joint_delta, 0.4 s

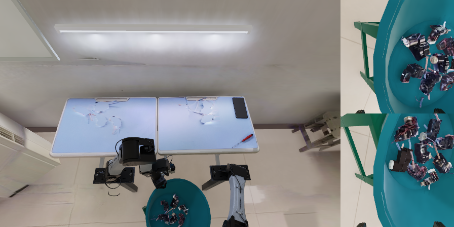R joints 160 161 122 -71 27 56, -372 -97 -106, 44 32 -84, 82 23 52, 61. L joints -83 119 21 26 20 -24, -26 60 -116, -31 -34 -89, -82 -39 43, 62. Camera -175 41 991, 49 -3 -87, -2 -100 2

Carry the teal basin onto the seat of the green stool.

R500500495503500500501 L500500500500500500499
